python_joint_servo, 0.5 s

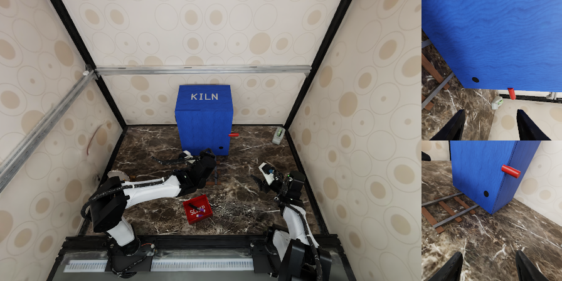R joints -19 52 17 8 -51 -37, 279 -262 163, 78 56 -28, 62 -75 24, 60. L joints -59 96 63 4 -45 -97, 340 -21 218, 92 -17 -34, 28 -30 91, 59. Camera -145 -36 907, 64 0 -77, -1 -100 0
right.servo_j([-0.337, 0.902, 0.289, 0.135, -0.895, -0.654])
right.gripper.move(0.060)
left.servo_j([-1.028, 1.682, 1.094, 0.075, -0.780, -1.689])
left.gripper.move(0.059)

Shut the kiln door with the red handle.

finish()
